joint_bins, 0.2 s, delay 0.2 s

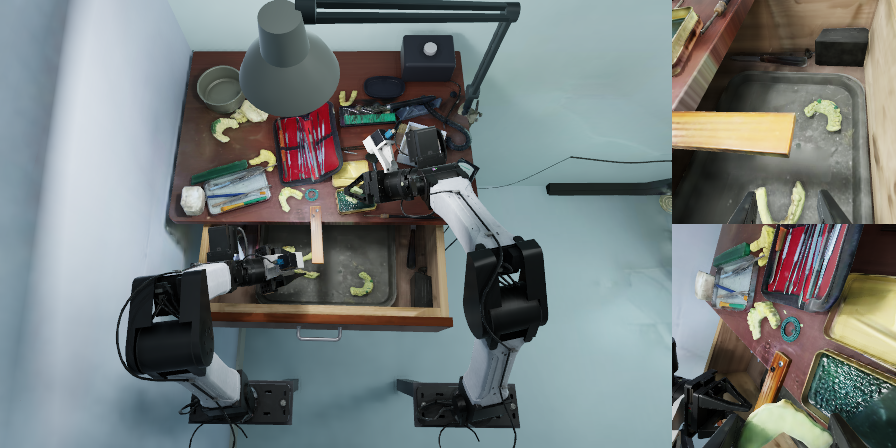R joints 12 120 86 -29 -47 6, 437 -5 90, 15 78 -60, 38 -61 -70, 54. L joints 7 106 35 -4 57 83, 288 124 -4, 25 -82 -52, -97 -19 -16, 38. Camera 72 25 916, 33 2 -94, 1 -100 -1

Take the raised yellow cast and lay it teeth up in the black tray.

128 121 105 163 116 167 36 127 131 123 169 140 82 101
